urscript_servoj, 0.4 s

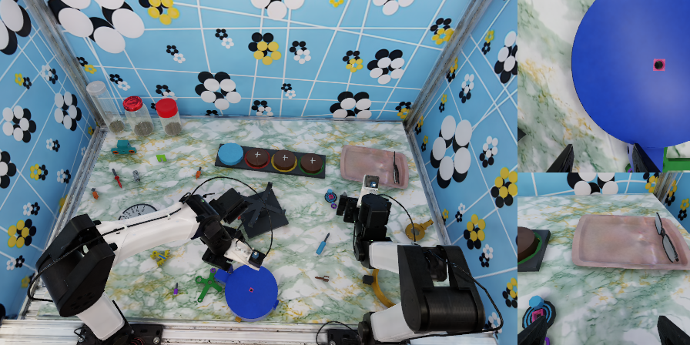R joints 2 88 23 37 11 3, 379 -330 67, 87 -18 -47, -17 -98 5, 92. L joints -46 98 63 -47 18 67, 186 35 56, -15 -31 -94, -91 41 1, 49. Camera -93 -31 884, 56 1 -83, 2 -100 1
servoj([0.0270, 1.5301, 0.3945, 0.6449, 0.1905, 0.0514]) # right
rq_move(0) # right
servoj([-0.8100, 1.7041, 1.1042, -0.8253, 0.3165, 1.1611]) # left
rq_move(120) # left

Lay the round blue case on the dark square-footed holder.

servoj([-0.8597, 1.5766, 1.0091, -0.9127, 0.1678, 1.1467]) # left
rq_move(122) # left
